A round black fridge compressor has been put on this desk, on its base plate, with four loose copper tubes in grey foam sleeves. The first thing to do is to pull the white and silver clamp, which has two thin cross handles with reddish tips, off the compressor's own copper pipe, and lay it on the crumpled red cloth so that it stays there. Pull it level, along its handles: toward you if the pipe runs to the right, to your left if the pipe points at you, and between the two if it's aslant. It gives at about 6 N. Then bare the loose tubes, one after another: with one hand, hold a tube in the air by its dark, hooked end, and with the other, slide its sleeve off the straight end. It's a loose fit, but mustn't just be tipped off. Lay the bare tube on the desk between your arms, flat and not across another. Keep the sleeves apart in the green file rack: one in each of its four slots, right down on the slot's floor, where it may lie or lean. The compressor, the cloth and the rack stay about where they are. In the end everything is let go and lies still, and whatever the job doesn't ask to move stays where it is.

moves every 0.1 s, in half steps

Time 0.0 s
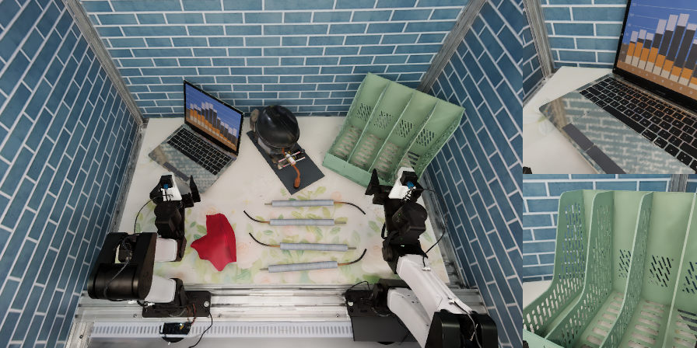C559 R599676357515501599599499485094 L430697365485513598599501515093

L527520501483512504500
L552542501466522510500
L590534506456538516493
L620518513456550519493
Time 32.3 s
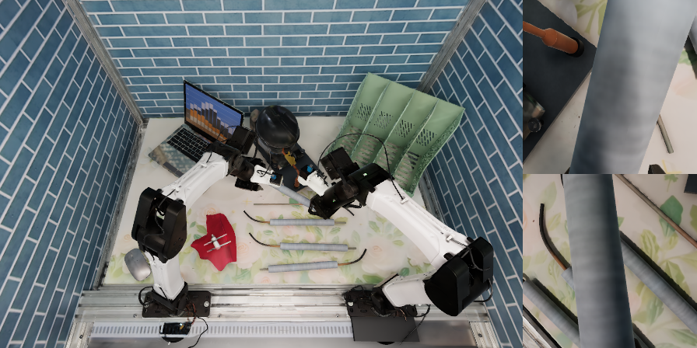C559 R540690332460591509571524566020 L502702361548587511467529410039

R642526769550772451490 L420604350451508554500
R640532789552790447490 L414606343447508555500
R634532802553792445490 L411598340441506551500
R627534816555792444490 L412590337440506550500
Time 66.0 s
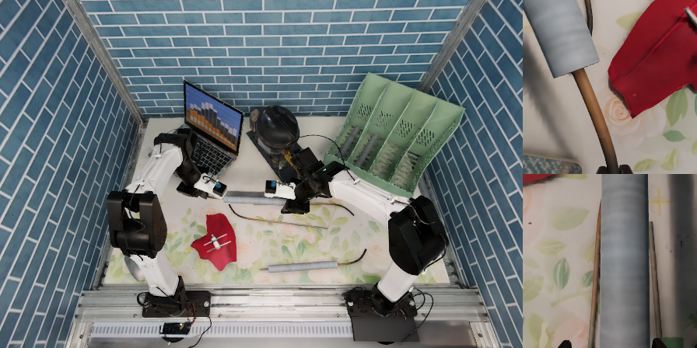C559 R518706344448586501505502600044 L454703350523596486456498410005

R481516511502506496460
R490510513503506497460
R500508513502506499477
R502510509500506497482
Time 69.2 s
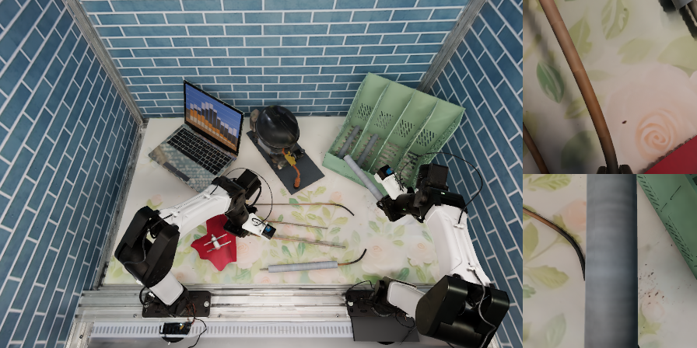C559 R596696341480587546591500541018 L490718322521596485451497413005

R548492492500612500490 L540592501506488495496
R555496491501612502490 L515590506501488502496
R558502488503612500490 L512560511503490500496
R558502488504610499490 L513536513504492499496
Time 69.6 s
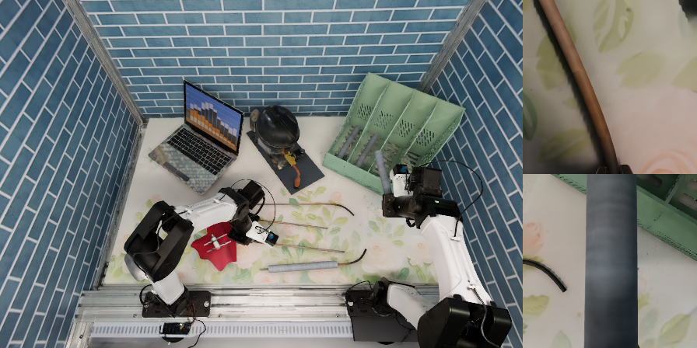C559 R600695339503587549600501492018 L491728321521596484453495412005

R554500489505602496490 L513522515506494498520
R551498489506596495490 L511520514506494498520
R539498494503574495490 L502494506501490502515
R530500499502552496490 L495468497497486505500
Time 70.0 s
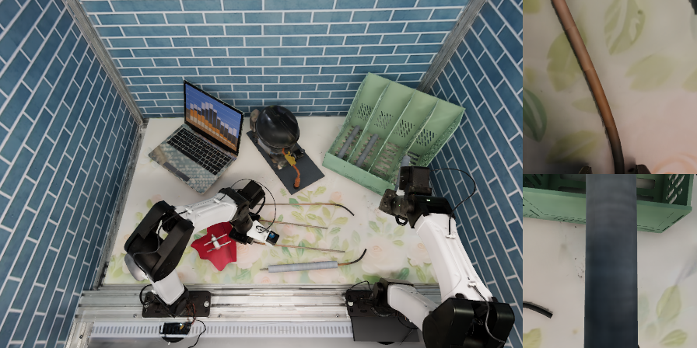C559 R604696338522587543589500454018 L492728321521596484454496411024

R523494499502532496490 L523438494496472501500
R519488497503520495490 L561408499501460494500
R514486499505512493490 L608406496507448486500
R512488498503508495490 L632420487506440482500
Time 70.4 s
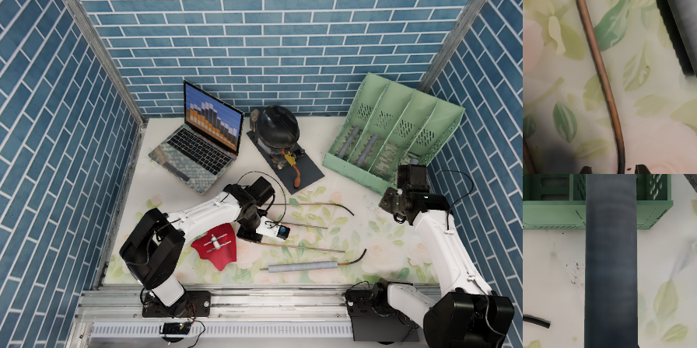C559 R605697338526587541584501446018 L502716319526596488467497406024

R512490498502506493490 L641440479503436482500
R509490498503504495490 L646448485503432482500
R506492498 L654458495506430479500
R503494500 L661474499506428476500
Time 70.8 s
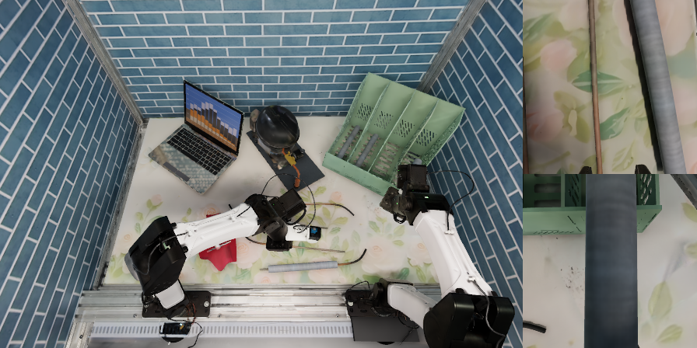C559 R607696338529587541583499444018 L524707311535594495489499401024

R500496500 L659498498506428476500
L661510497506428476500
L662522498508428475506
L662528498508430472506
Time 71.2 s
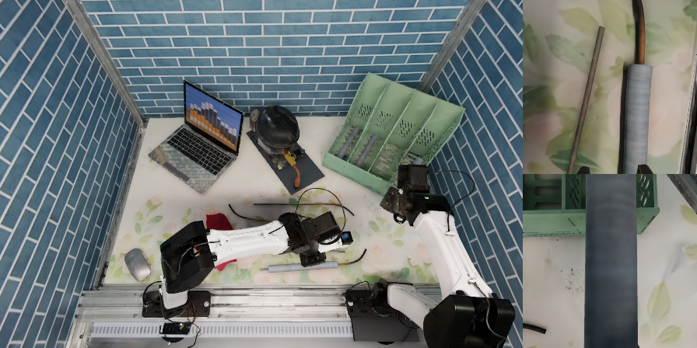C559 R607695338529586542583499444018 L543710305539592504512499401026

L652534499510436474505
L644534498508442475500
L621524501509454477500
L599516504509466480500
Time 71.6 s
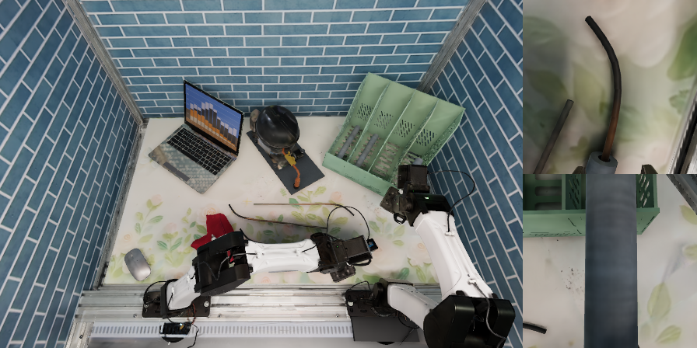C559 R607695338529586542583499444018 L565718299542590514534499406031

L563504513509476482500
L543498521508482485500
L529496523508484488500
L526496522510486490500
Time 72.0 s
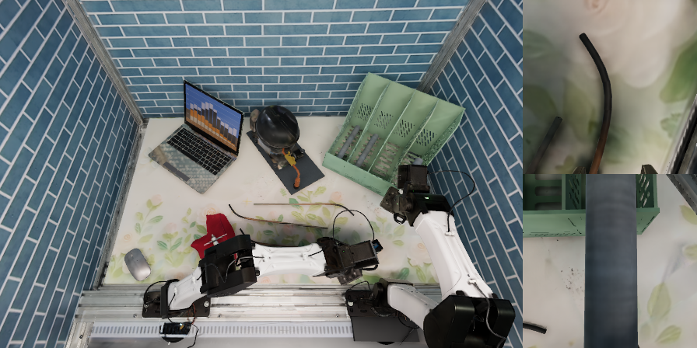C559 R607695338529586542583499444018 L568719298543589516538498407031

L528496521510488490500
L525500521508490491500
L521500516508492491500
L516500510505494493500
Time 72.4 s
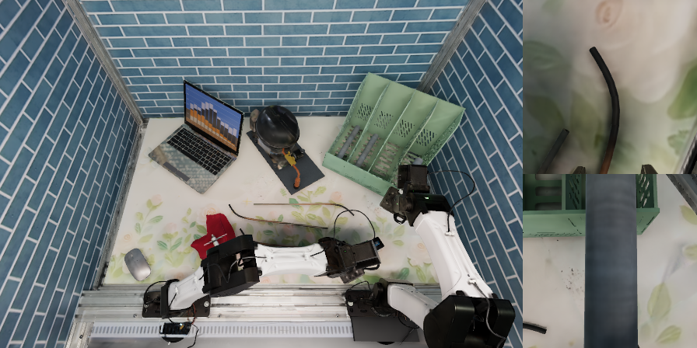C559 R607695338529586542583499444018 L570719300544587520541500409031

L511496507503498495500
L507498502
hold
hold
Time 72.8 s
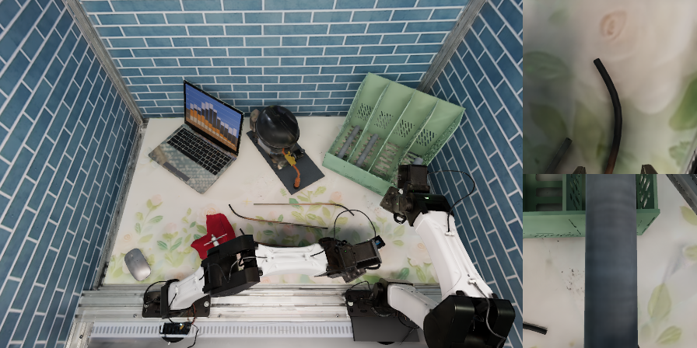C559 R607695338529586542583499444018 L572719301546586522543500410031

hold
hold
R512504524497496503490 L504506499
R524504548495492504490 L511510501
R544506578492492506490 L518516503
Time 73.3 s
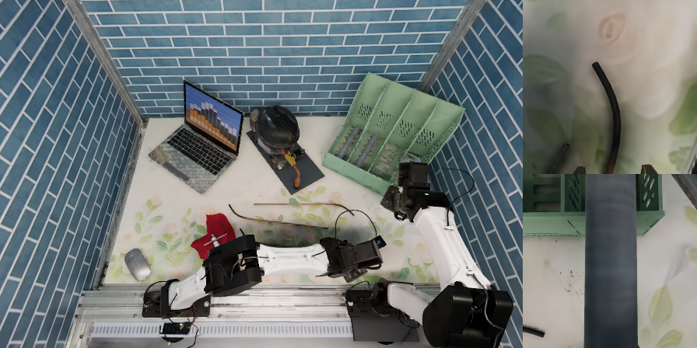C559 R607697339528587540583499445018 L573719301547586522543500410031

R560500601492494506490 L519522505498500501500
R566498611495494507490 L521522506
R568502610494496508490 L519522507
R563512598492496509490 L516522507
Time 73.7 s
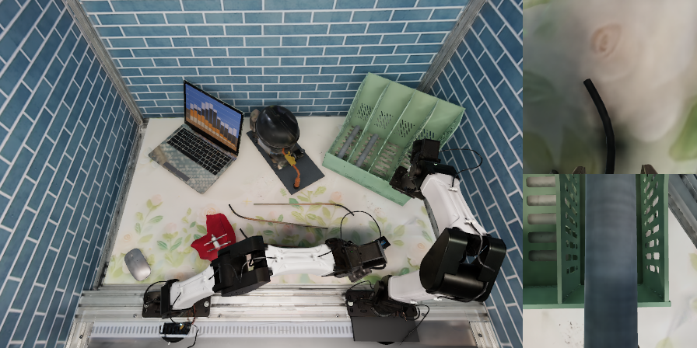C559 R619698357524591535583499445018 L577723302547585522543500410031

R558522589489496509490 L514522507
R545540567486496511490 L508522506
R535554552482498512490 L505520506
R520568525479498515490 L502518506
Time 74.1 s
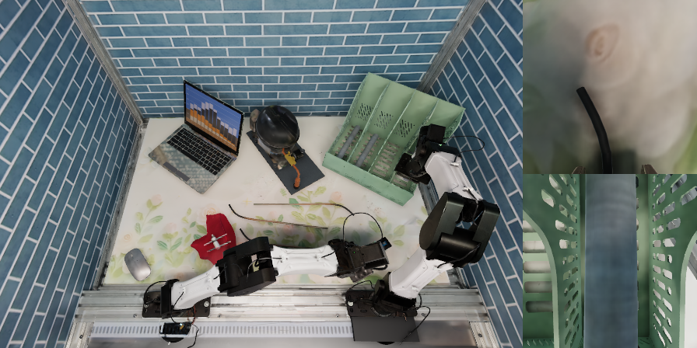C559 R627704370520593530583500445018 L579727302546586522543500410031

R509574508479498515490 L502518506
R502574493479500515490 L502518506
R502568490479500512490 L501518507
R505546493486500509490 L499514506
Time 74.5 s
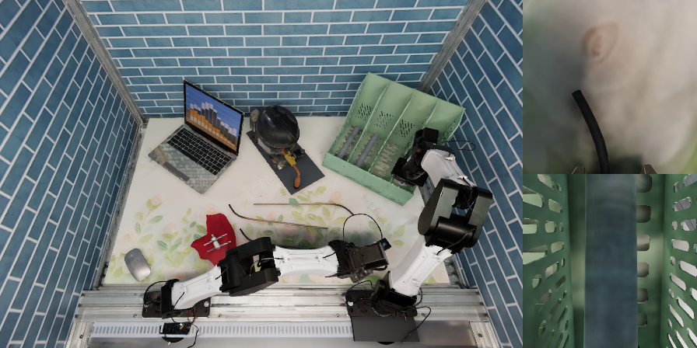C559 R627714370516596522584499445018 L580728302546586522543500410031

R506526495489500506490 L497512505
R506508498495500504490 L495510504
R507506499 L493510504
R506508498 L493510504
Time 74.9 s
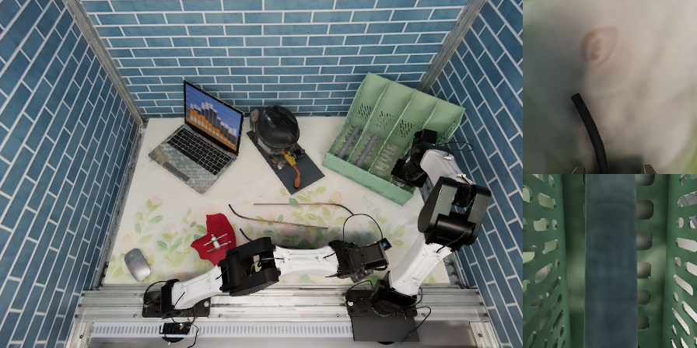C559 R627716370514597520584499445018 L580729302547585522543500410031

R506508498 L493512504
R505508496 L493510501
R502508496 L493512501
R499504496 L493510501
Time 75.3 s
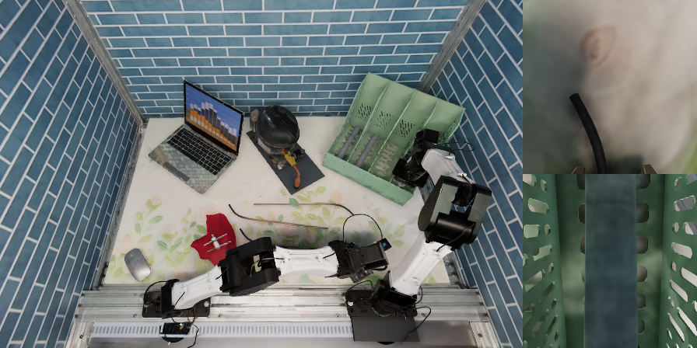C559 R628717370514597520583499445018 L580729302547585522543500410031

R497502497 L493508501
R497504497 L494506502
R497504497 L497502503
R497504497 L500498503
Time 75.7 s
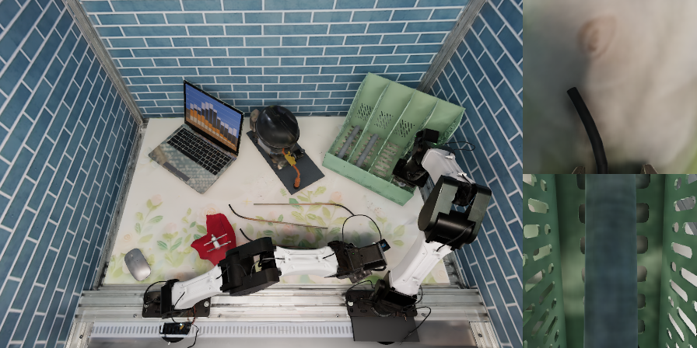C559 R628717370514597519583499445018 L579730302546586521542500409031

R497504497
R497502497
R497504497
R497502497
R497502497
R497502497
R499502498
R499502498498500501514 L500502500
R499502498498500501514 L500504500
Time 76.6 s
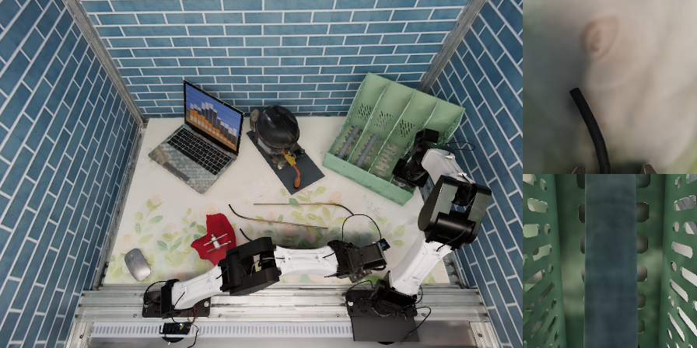C559 R628717370514597519583499445018 L579730302546586522542500409031

R500502500500500500512 L500504500500498500469
R505494506 L500504500500498500469
R506490508505500496500 L500504500500498500488
R506490508
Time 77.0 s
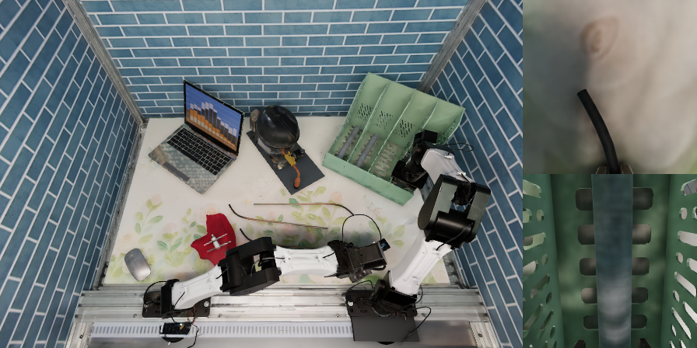C559 R627718368512598516584499445030 L579730303546586522542500409005

R505492509
R505492509
R507478512514500491500 L487482500500498503496
R511464517520502486500 L476458502499500508496
